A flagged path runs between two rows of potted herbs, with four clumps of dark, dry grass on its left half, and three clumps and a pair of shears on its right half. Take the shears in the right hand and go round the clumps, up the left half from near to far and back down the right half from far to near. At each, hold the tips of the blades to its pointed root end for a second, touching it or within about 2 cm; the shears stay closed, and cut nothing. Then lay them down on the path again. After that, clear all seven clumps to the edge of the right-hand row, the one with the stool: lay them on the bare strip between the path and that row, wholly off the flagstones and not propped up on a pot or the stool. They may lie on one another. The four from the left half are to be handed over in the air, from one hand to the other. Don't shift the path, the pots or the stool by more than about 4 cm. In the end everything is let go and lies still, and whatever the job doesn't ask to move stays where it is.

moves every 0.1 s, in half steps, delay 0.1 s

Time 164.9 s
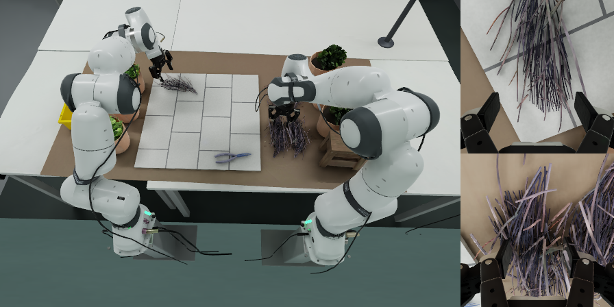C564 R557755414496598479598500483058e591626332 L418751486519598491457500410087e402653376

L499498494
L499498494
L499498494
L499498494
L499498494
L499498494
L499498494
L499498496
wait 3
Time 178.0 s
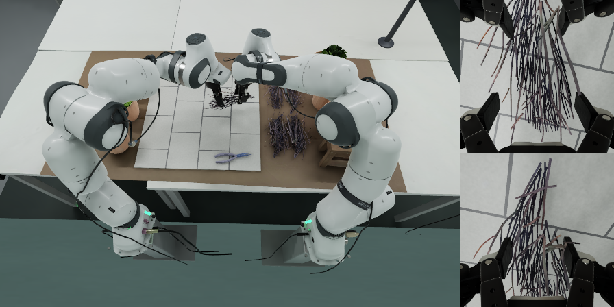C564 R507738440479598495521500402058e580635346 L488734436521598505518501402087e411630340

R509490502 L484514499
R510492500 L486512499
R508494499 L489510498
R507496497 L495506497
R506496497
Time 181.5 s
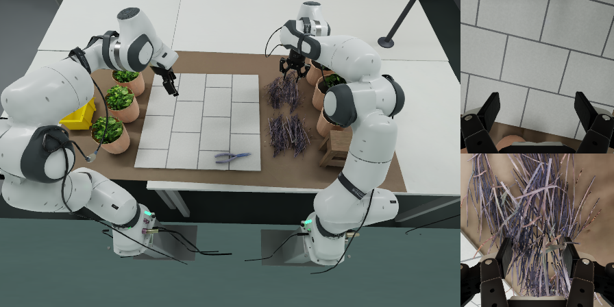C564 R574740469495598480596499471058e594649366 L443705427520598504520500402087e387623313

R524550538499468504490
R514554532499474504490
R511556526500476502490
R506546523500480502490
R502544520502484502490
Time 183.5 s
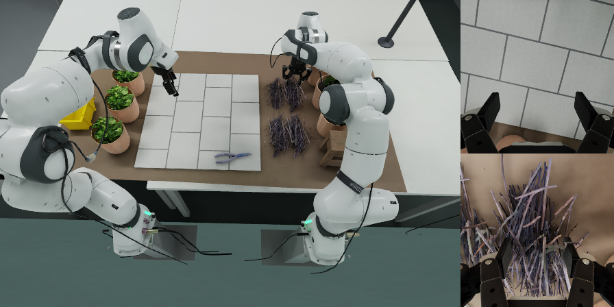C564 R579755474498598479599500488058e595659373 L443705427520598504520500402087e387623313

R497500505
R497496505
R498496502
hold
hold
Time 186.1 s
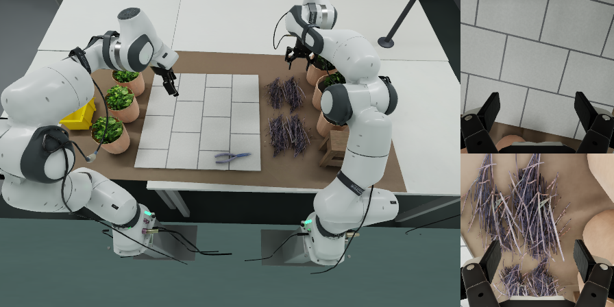C564 R579725475499598480599499488080e595655370 L443706427520598504520500402087e387623313

R493464495
R493490497
R493502497
R493502497
R494500499
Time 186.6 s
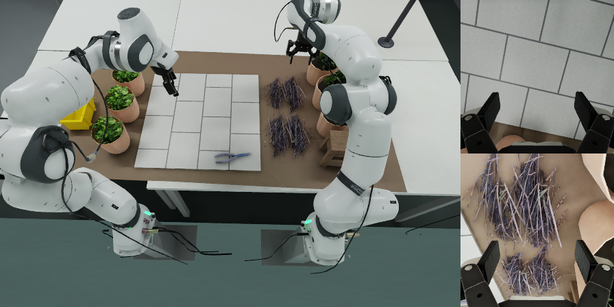C564 R579721474499598479599499489081e595655371 L443706427520598504520500402087e387623313

R496498499
R496496499
R498496498
R498496498
hold
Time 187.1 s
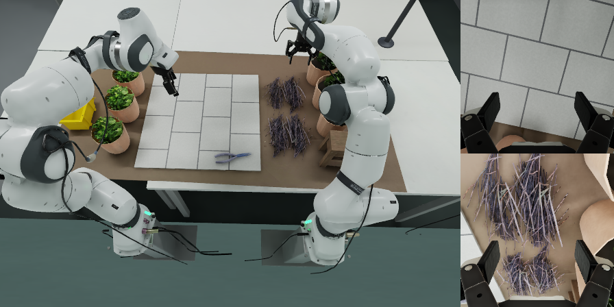C564 R579721474499598479599499489081e594656371 L443705427520598504520500402087e387623313

hold
hold
hold
hold
hold
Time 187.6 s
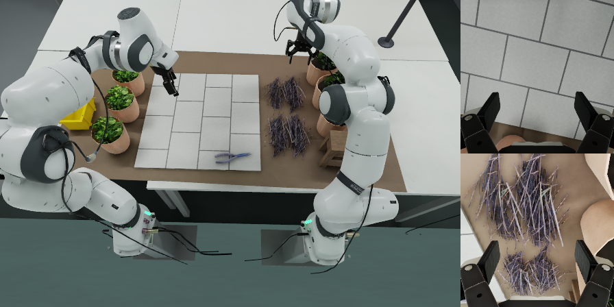C564 R578721474498598479599500488081e594656371 L443706427520598504520500402087e387623313

hold
hold
hold
hold
hold
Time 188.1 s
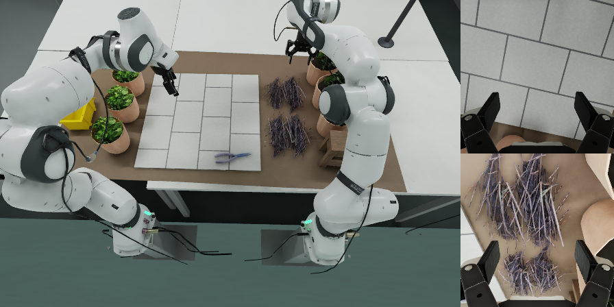C564 R578721474498598479599500488081e594656371 L443706427520598504520500402087e387623313

hold
hold
hold
hold
hold
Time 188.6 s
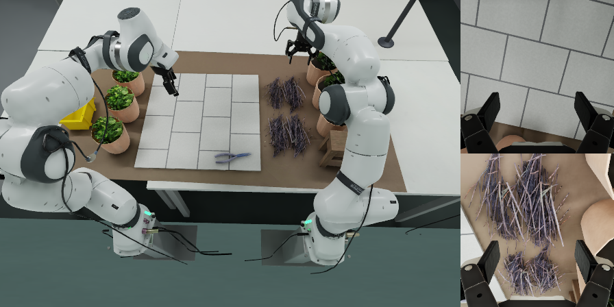C564 R578721474498598479599500488081e594656371 L443706427520598504520500402087e387623313

hold
hold
hold
hold
hold
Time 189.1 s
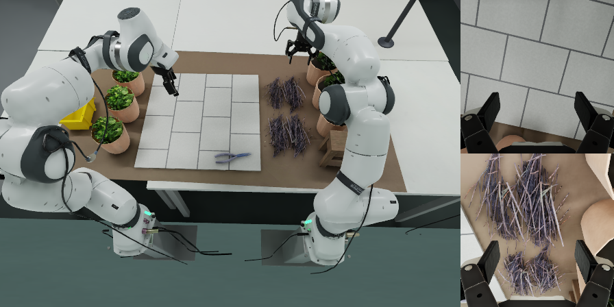C564 R578721474498598479599500488081e594656371 L443706427520598504520500402087e387623313

done
